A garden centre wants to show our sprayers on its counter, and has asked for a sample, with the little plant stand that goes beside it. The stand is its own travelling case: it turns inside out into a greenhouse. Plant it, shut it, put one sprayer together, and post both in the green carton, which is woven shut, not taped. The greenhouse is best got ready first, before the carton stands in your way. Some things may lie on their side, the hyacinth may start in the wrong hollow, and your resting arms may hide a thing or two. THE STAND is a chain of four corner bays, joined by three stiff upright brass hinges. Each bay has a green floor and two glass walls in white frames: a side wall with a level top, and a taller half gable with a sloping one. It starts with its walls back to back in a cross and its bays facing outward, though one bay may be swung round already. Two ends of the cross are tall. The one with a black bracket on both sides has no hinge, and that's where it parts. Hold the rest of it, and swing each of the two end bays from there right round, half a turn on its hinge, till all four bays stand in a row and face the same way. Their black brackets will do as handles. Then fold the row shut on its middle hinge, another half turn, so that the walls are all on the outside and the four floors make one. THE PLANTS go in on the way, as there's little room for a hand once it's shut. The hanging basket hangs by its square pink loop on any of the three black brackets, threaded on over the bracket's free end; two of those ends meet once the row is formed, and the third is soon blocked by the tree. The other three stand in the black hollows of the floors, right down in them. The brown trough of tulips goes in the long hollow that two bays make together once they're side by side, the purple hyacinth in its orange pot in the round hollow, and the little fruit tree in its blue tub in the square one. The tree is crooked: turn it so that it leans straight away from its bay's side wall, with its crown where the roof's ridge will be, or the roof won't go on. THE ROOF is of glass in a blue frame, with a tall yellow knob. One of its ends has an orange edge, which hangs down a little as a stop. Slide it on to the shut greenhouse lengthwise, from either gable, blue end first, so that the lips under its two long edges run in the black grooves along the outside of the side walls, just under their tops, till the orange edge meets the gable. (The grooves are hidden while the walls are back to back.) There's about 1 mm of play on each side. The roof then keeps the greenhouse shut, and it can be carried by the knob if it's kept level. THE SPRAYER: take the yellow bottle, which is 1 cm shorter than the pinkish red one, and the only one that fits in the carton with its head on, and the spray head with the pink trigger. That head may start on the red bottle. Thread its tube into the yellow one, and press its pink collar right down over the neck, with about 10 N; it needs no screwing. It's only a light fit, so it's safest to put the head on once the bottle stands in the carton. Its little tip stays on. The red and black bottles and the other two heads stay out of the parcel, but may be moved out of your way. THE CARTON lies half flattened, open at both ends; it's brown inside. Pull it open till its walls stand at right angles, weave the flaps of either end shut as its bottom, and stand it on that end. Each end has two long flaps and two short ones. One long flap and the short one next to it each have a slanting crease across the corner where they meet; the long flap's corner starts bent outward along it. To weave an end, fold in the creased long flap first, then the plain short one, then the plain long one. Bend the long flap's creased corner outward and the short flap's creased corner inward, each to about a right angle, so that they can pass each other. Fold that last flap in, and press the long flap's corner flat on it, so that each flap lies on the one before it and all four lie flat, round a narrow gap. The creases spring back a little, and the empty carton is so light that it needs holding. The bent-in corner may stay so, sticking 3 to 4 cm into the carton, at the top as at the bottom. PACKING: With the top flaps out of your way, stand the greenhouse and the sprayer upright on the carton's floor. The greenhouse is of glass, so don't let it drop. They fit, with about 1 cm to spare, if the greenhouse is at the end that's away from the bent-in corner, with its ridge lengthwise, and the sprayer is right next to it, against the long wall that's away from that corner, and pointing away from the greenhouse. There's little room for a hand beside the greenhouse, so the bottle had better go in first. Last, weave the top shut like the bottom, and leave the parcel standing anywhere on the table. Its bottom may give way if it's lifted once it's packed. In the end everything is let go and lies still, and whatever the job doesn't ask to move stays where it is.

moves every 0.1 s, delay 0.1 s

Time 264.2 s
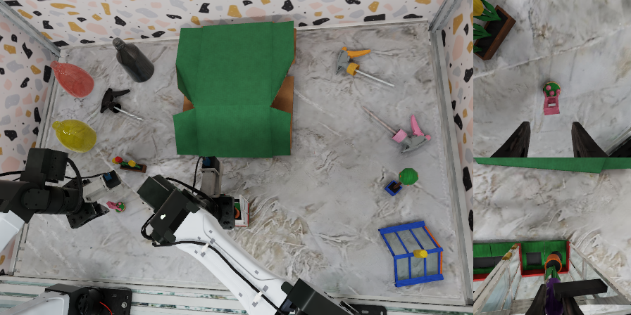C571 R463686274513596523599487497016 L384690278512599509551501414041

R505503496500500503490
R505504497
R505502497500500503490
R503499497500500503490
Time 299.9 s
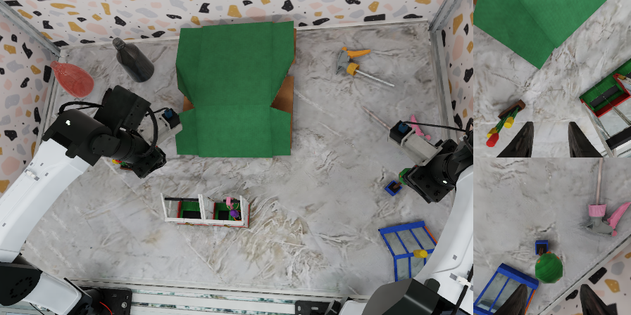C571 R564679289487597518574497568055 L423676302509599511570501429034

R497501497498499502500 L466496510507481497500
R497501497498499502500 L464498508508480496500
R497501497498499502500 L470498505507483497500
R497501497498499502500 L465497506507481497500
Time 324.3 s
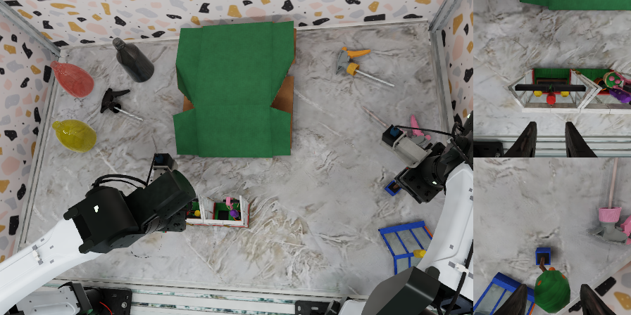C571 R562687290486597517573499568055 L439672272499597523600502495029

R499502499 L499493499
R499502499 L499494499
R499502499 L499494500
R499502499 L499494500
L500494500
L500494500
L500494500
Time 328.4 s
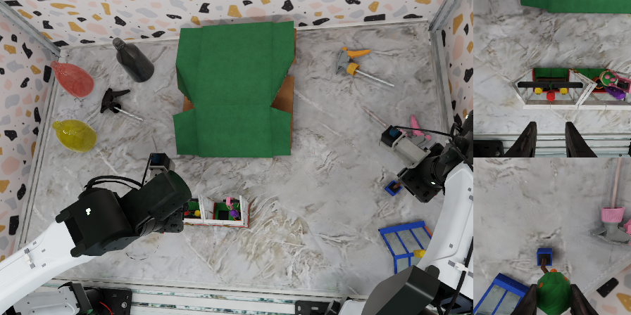C571 R562688290485598516573500568034 L438669272501597524600500495029

R499476500 L470497502504500500500
R496470498 L465497505505499501500
R493469494 L462500507505500503500
R490463493500499501490 L455502507506500504500
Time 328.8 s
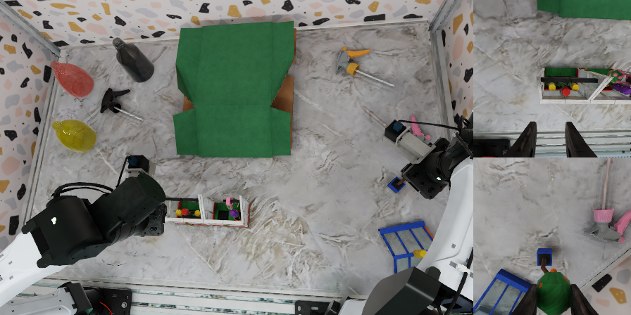C571 R563682291485598516573500568034 L429666271503596527600498496029

R491469494 L466502507505501504500
R481468491500497500490 L467499508506501503500
R472467487500495500490 L465501508506502504500
R464460486501493500490 L455502508506500504500
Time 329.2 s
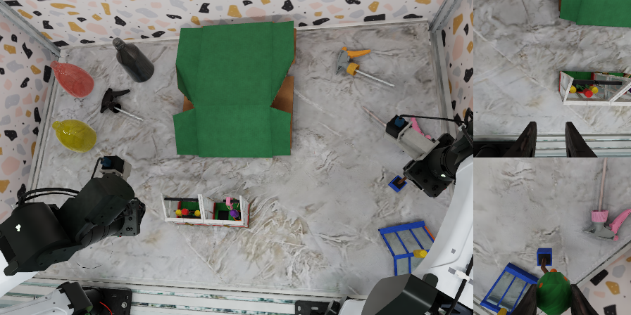C571 R560676290484598514572502570034 L418664272503595532600498498029

R473462488503496499490 L466501507506501504500
R471464485503496499490 L467499507506502503500
R466468483502495500490 L465501508506502504500
R458469482502493500490 L456501508506501504500
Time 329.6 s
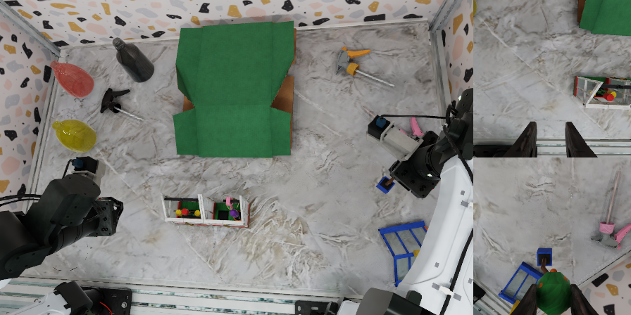C571 R552669288483598513566502575034 L406662273502593538600498499029

R468473485502496500490 L468501506505502503500
R468474484503496499490 L471500506505503503500
R465476483503496500490 L469502507504504503500
R459475482503494500490 L461502507504503503500
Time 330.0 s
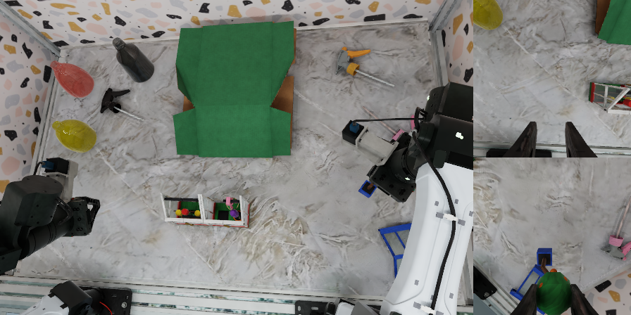C571 R541664286482598511560502580034 L394659274500590543600499502029

R467479483502496500490 L472502506504504502500
R468482482501497500490 L475501507504505502500
R466484481501496500490 L473501508504506502500
R459483480502494500490 L463500509505504502500
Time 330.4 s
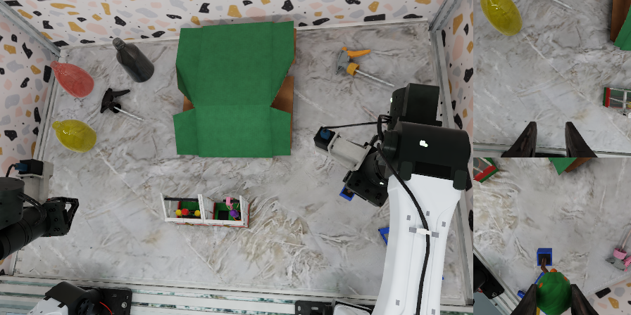C571 R530660284481598510553502585034 L383658275498588547600500504029

R469484482502496500490 L475501508504505501500
R471486481502497500490 L483501508504507501500
R468488481501497500490 L488502509504508501500
R461487480502495500490 L482502510504506501500
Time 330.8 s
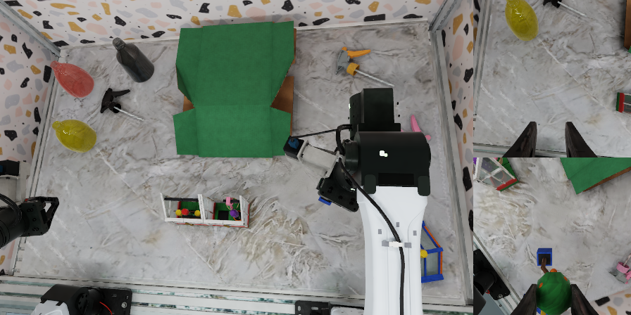C571 R517657281481598509545501589034 L372656275497586551600501505029

R471488482502497501490 L487502509504505501500
R473488483502498501490 L495503510503505500500
R470488483502497500490 L501504509502505500500
R461488481502495500490 L501505509502504500500
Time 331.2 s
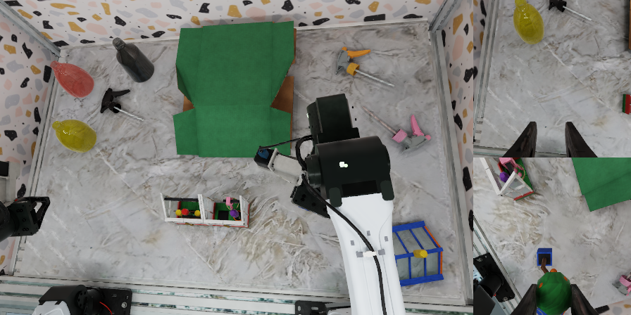C571 R506656278480598506538502593034 L369655276497585552600501504029

R471487485503497501490 L500505509501503500500
R474487487503498501490 L499505508501503500500
R471487488504497501490 L499505508
R462487486503495501490 L499505508
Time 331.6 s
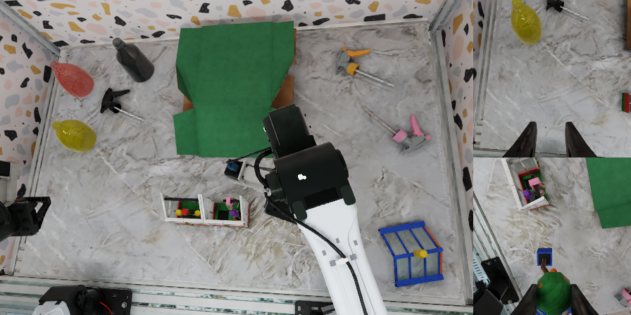C571 R495655274480598504530502595034 L369656276498585552600501502029

R471489489503497502490 L499505508
R473492491502498502490 L499505508
R470493491502497501490 L499505508
R460492489503495502490 L499505508
